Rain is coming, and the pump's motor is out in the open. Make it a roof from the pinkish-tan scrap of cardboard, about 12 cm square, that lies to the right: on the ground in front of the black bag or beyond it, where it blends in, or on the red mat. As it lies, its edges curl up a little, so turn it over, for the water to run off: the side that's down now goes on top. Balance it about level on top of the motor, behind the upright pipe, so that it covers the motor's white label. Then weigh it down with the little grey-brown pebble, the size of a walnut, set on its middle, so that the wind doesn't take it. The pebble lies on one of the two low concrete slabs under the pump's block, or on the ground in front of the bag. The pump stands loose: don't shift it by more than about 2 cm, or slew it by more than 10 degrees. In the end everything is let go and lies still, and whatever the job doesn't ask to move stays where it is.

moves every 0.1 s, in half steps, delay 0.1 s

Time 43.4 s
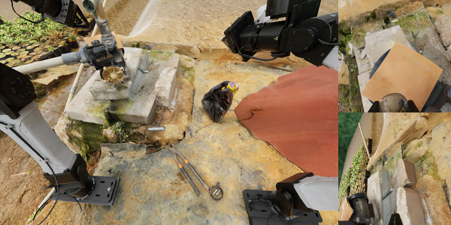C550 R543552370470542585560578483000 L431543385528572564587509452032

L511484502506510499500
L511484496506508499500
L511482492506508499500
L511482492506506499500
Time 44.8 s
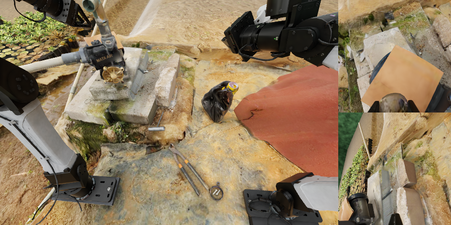C550 R543552370470542585560578483000 L431543387530571563586509449032

L505486493
L505486493
L505486495
L505486495
L503486495
L503486495
L505486495
L503486495
L503486495
L503486495
L503486495
L512504508502502500500
L521522520498502500500
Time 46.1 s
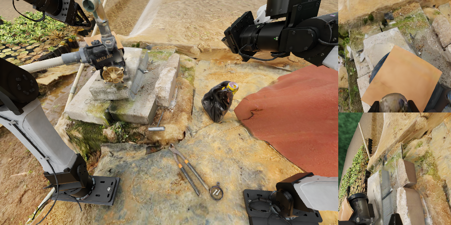C550 R543552370470542585560578483000 L431543386530571563585509449032

L525538530494500501500
L525548534492500502500
L518554535490496502500
L507560533488494502500
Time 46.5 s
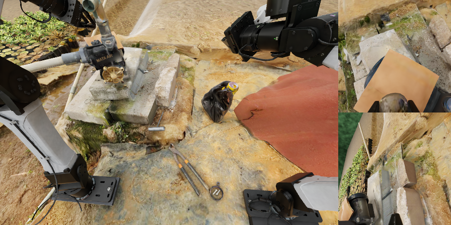C550 R543552370470542585560578483000 L435545388532572562584508447032

L500554529489494504500
L499544523491494504500
L500536518493494504500
L499534516495494503500
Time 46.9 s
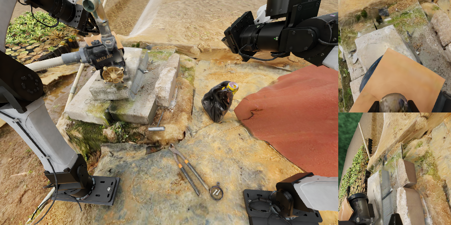C550 R543552370470542585560578483000 L435550390531574559584507447032

L499534515495496503500
L499530513496496503500
L500522510
L500516510
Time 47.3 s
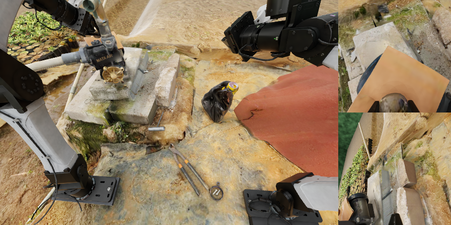C550 R543552370470542585560578483000 L436553391531576558584506447032

L500508508500496502514
L499504506500496502514
L501506506500496502509
L501506504
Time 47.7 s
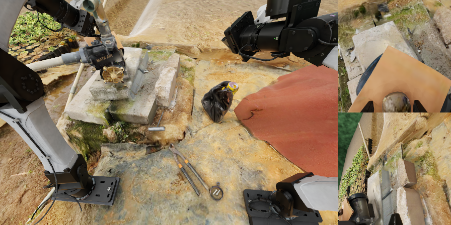C550 R543552370470542585560578483000 L435554392531576558585506447045

L501506504
L501508504
R502500500500500500540 L498492498
R500500500500500500540 L496476493502496500500
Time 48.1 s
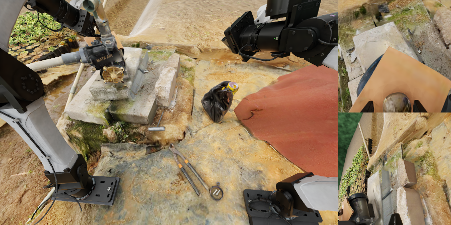C550 R543552370470542585560578483013 L435553392531575558585507447045

R500500500500500500538 L488458482505494497500
R500500500500500500514 L482454473505494495500
R500500500500500500507 L474452454506494491500
L465442438510492490500
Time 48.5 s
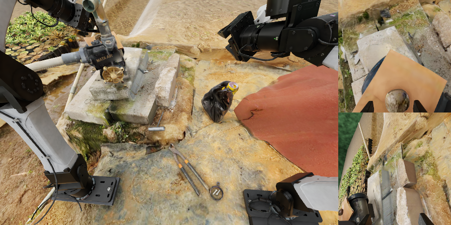C550 R543552370470542585560578483051 L434548390531573561585507448045

L465438432514492487500
L480458445508494490500
L489476457506498491507
L491494469502498491507
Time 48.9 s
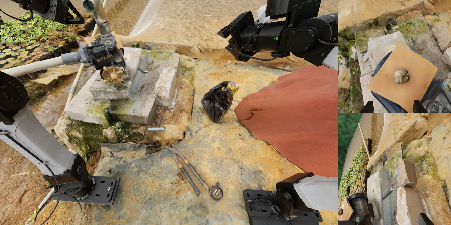C550 R543552370470542585560578483051 L429538381531566568588508452047

L488500472500496492500
L489490476505496493500
L492484479507498494500
L494486481507498494500
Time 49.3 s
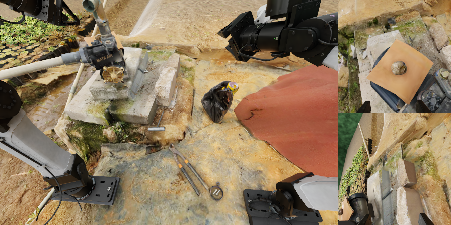C550 R543552370470542585560578483051 L427537376532565569588506454052

L493490485505498495500
L493494487503498495500
L494494489503498495500
L494496489
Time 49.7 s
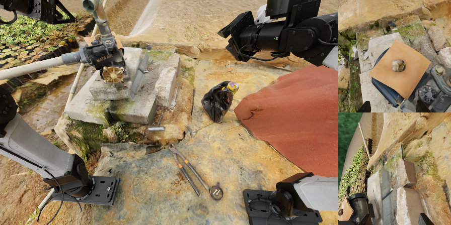C550 R543552370470542585560578483051 L426535373533562571589505454052

L496498491
L499500494
L499502496
L500502498
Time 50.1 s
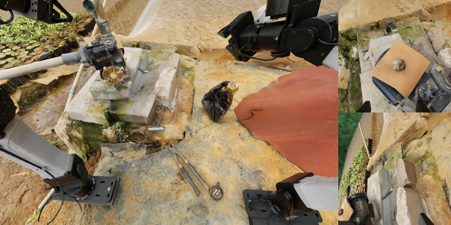C550 R543552370470542585560578483051 L425534372533561572589505455052

L500504498
L499504496
L499504496
L500504498
L500504498
L499504496
L500504498
L500504498
L500504498
L499504496
L500504498
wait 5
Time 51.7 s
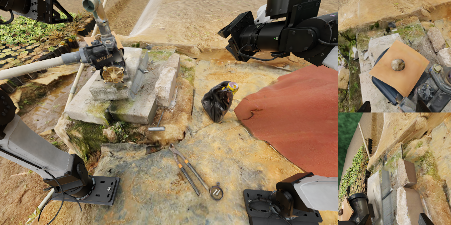C550 R543552370470542585560578483051 L425534372533561572589505455052

hold
hold
hold
hold
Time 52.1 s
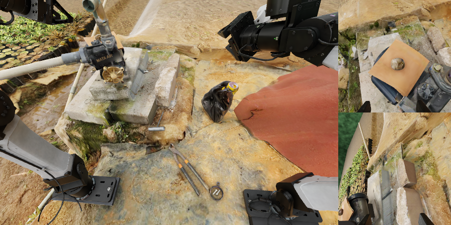C550 R543552370470542585560578483051 L425534372533561572589504455052

hold
hold
hold
hold
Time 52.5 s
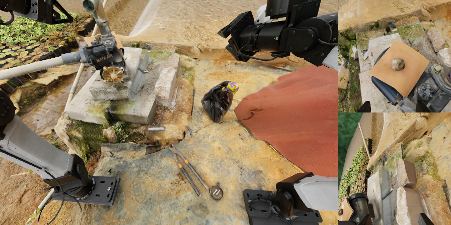C550 R543552370470542585560578483051 L425534372533561572589504455052

hold
hold
hold
hold
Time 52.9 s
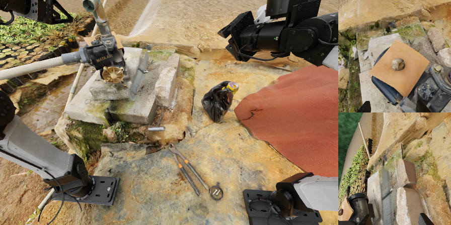C550 R543552370470542585560578483051 L425534372533561572589504455052

hold
hold
hold
hold
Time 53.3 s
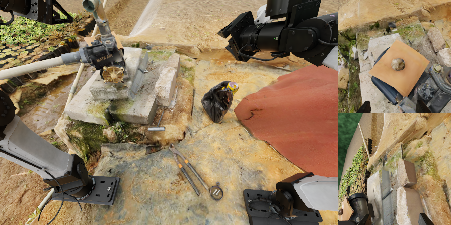C550 R543552370470542585560578483051 L425534372533561572589504455052

done
